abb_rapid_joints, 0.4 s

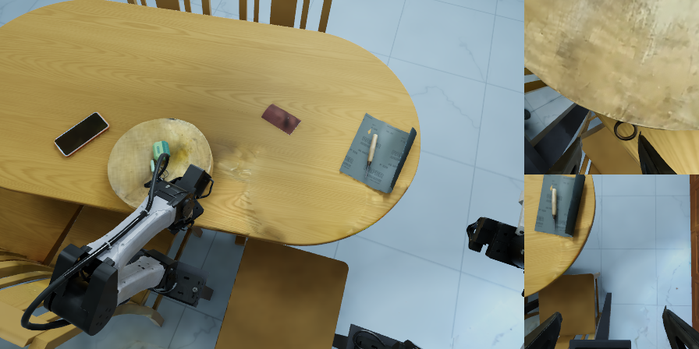R joints -13 78 98 -84 -6 -11, 279 -353 305, 47 1 -88, 0 -100 -1, 92. L joints -8 67 33 -54 -14 -67, 165 327 39, 7 23 -97, 87 -49 -5, 49. Camera -4 32 967, 36 12 -92, 32 -95 0
T_ROB_R: MoveAbsJ [-13.2,77.9,98.2,-83.6,-6.2,-10.9], vmax, fine, tool0;
T_ROB_R: g_MoveTo 91.8;
T_ROB_L: MoveAbsJ [-7.9,67.1,33.0,-53.9,-13.6,-67.4], vmax, fine, tool0;
T_ROB_L: g_MoveTo 49.1;

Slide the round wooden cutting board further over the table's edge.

T_ROB_L: MoveAbsJ [-8.3,63.1,41.6,-63.6,-14.5,-68.4], vmax, fine, tool0;
T_ROB_L: g_MoveTo 48.8;
